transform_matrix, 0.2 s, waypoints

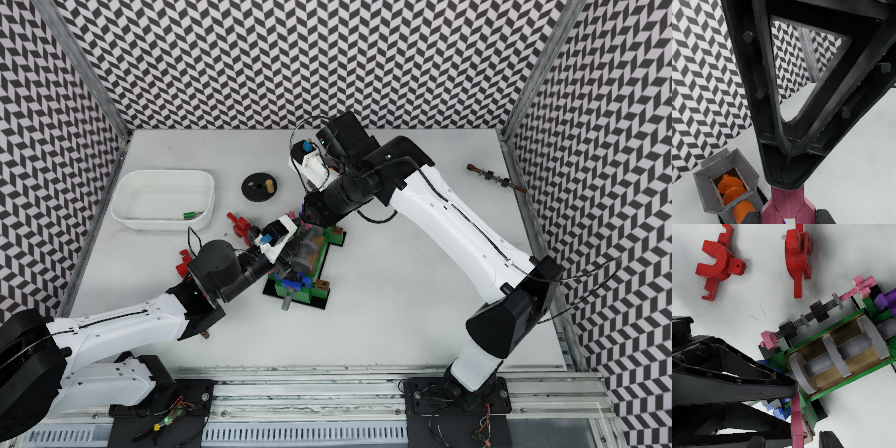R 277 -6 266, 17 53 -83, 71 -65 -27, 22. L 270 18 228, 68 -73 -3, -71 -65 -27, 23. Camera -119 -39 880, 52 -1 -85, -1 -100 1
right matrix: 0.682 0.712 0.168 0.277 0.547 -0.649 0.529 -0.006 0.486 -0.269 -0.832 0.266; gripper: 0.022
left matrix: -0.175 -0.710 0.682 0.270 -0.207 -0.651 -0.730 0.018 0.963 -0.269 -0.032 0.228; gripper: 0.023

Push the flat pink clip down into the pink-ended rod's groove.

right matrix: 0.679 0.715 0.165 0.280 0.551 -0.645 0.530 -0.004 0.485 -0.269 -0.832 0.259; gripper: 0.023
left gripper: 0.000
